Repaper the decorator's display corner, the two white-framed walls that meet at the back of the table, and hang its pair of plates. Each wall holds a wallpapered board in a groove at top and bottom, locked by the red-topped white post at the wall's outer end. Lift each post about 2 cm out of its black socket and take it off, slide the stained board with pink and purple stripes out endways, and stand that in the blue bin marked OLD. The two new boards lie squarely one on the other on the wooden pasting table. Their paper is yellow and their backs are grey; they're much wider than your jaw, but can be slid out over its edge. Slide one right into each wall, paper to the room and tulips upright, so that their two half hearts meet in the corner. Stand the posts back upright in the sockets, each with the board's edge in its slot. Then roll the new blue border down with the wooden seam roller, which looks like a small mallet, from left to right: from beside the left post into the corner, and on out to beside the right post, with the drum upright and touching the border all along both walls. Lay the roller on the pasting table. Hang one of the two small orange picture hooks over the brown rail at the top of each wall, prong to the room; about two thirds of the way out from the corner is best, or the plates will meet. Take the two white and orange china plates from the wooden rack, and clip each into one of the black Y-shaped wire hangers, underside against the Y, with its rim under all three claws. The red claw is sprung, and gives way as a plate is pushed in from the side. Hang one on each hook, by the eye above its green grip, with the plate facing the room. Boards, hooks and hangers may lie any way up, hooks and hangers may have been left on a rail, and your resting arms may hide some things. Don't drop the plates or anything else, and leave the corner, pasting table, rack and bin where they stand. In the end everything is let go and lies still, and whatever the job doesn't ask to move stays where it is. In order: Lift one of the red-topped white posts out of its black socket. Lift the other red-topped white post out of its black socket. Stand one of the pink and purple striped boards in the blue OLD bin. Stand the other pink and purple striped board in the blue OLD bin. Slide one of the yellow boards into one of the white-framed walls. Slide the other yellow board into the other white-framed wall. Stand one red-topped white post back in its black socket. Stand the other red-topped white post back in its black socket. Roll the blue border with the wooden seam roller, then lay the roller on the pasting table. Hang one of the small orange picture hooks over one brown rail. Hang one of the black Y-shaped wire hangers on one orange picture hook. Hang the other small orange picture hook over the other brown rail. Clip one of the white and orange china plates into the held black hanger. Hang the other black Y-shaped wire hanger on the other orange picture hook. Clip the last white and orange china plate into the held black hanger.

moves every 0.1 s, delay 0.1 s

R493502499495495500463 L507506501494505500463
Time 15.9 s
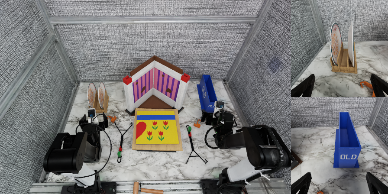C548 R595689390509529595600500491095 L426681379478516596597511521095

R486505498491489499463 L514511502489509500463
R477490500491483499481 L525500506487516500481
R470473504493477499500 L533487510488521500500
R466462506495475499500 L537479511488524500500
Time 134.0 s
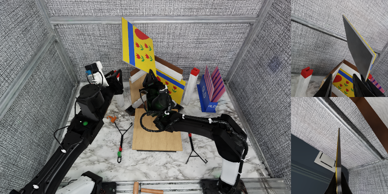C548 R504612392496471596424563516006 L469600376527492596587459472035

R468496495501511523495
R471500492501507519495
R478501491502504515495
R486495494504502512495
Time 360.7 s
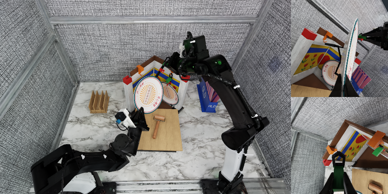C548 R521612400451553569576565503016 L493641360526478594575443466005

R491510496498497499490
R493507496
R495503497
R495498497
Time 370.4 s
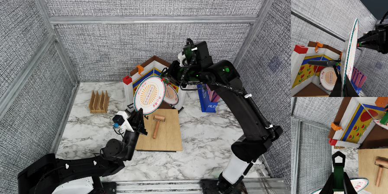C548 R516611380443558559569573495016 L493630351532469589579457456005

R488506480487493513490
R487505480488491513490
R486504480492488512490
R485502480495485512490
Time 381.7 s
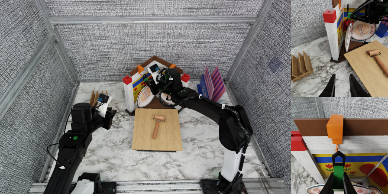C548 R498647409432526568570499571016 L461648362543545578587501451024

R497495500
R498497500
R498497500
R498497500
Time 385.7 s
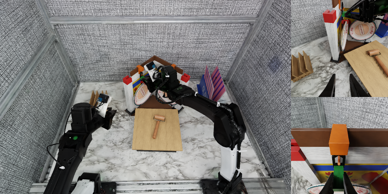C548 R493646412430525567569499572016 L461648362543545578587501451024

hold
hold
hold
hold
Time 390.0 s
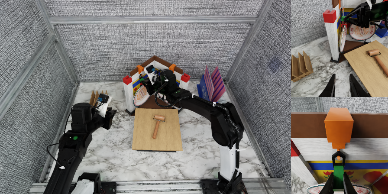C548 R493652413430523568570499572016 L461648362543545578587501451024

R501503499
R499498500
R499494501
R499494501
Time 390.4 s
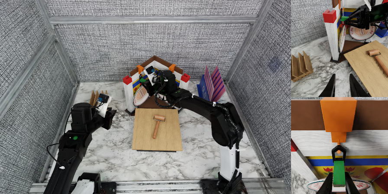C548 R493654413431527567570500572022 L461648362543545578587501451024

R499494501
R499494501502500501518
R499494501502500501518
R500494501502500501511
R499494501
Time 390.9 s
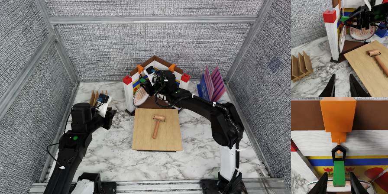C548 R493654413431527567570500572039 L461648362543545578587501451024

R499495501
R499496501
R506506495497500498500
R513516488493500495500
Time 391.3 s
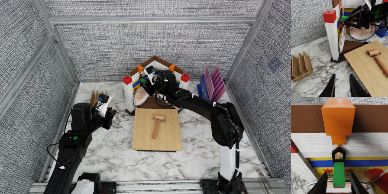C548 R493653413431525567570500572040 L461648362543545578587501451024

R519514481493500495500
R523513475493499495500
R531511473494501495500
R536511472494502495500
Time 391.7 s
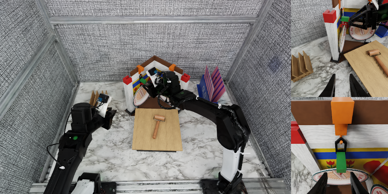C548 R498653407431529567570500572040 L461648362543545578587501451024

R527513479495502496500
R527517480494502495500
R530523479492503494500
R538529474490505492500
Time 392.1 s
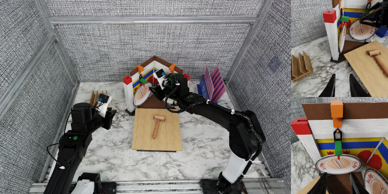C548 R506651401433530568571501570040 L461648362543545578587501451024

R531524480492505493500
R530520479493504494500
R532522477493504494500
R540527472491505493500
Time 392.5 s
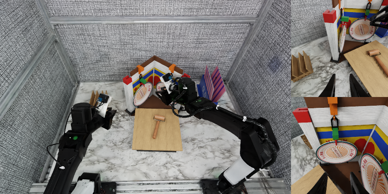C548 R515653394436535569574502568040 L461648362543545578587501451024

R533524478492504494500
R532521477493504494500
R532523474492503494500
R537528468490503493500
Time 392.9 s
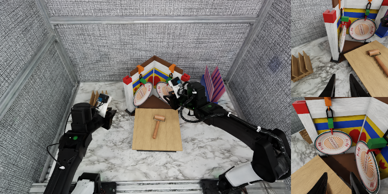C548 R524653388439537570576502565040 L461648362543545578587501451024

R530524475491502493500
R529523475491502494500
R529526472490502494500
R535531466488502493500
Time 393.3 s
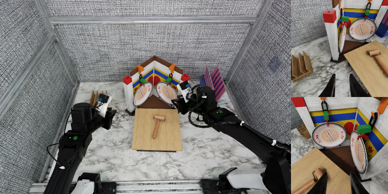C548 R535654380444540572579502561040 L461648362543545578587501451024

R527527472490501494500
R526525472490500495500
R527527469489500495500
R533528464488501495500
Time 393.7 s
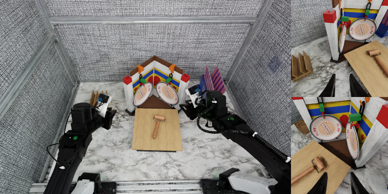C548 R545654373447543573582502558040 L461648362543545578587501451024

R524525471489500496500
R524521473491500497500
R525520475491501498500
R528519474491502498500
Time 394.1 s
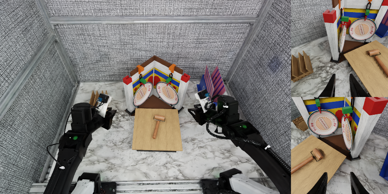C548 R555654366451545575584502554040 L461648362543545578587501451024

R519517478492500499500
R513502489500500500500
R512488499507501501500
R508491501506501500500
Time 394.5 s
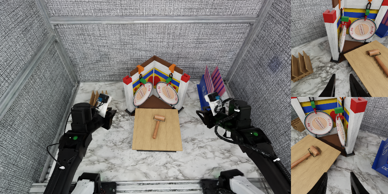C548 R562650362454542578587502550040 L461648362543545578587501451024

R503498501
R498507501
R499512501496498499500
R498512501496498499500
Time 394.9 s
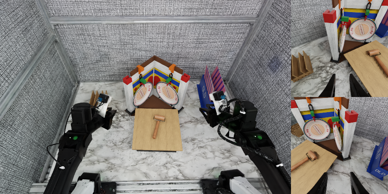C548 R565646362455535582588499548040 L461648362543545578587501451024

R498512501496498499500
R499511501496498499500
R499509500497499499500
R500507499
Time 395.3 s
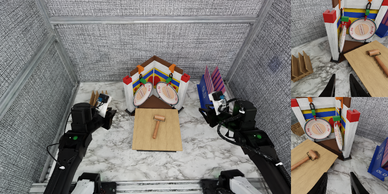C548 R564647363454536581587499550040 L461648362543545578587501451024

R500506499
R500504499
R500503499
R501503499
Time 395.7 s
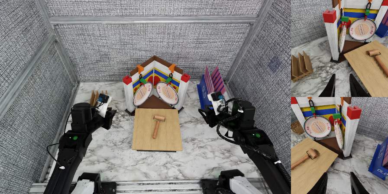C548 R564648363454538580587500550040 L461648362543545578587501451024

hold
hold
hold
hold
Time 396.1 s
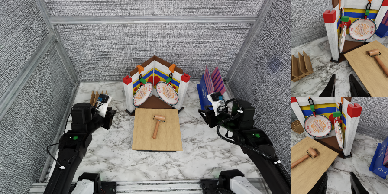C548 R564649363454539580587500550040 L461648362543545578587501451024

hold
hold
hold
hold
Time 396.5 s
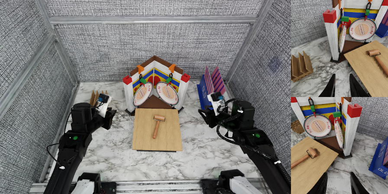C548 R564649362454539580587500550040 L461648362543545578587501451024

hold
hold
hold
hold
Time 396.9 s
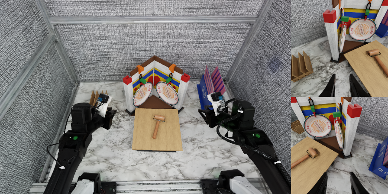C548 R564649362454539580587500550040 L461648362543545578587501451024

hold
hold
hold
hold
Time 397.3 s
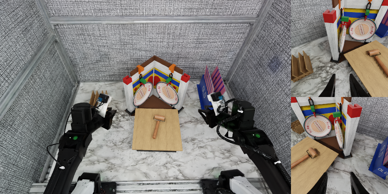C548 R564649362454539580587500550040 L461648362543545578587501451024

done
